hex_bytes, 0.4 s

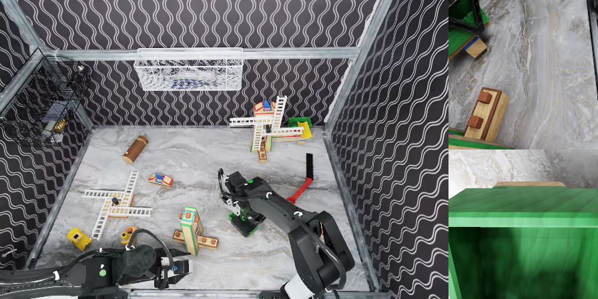R 72 848 323, 3 100 -4, 74 0 67, 52. L -122 803 197, 77 59 25, 9 30 -95, 45. Camera 914, -1 79 62, 100 1 0

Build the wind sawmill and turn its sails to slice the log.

80F81C87F8178047E5E1B800800800800800800845
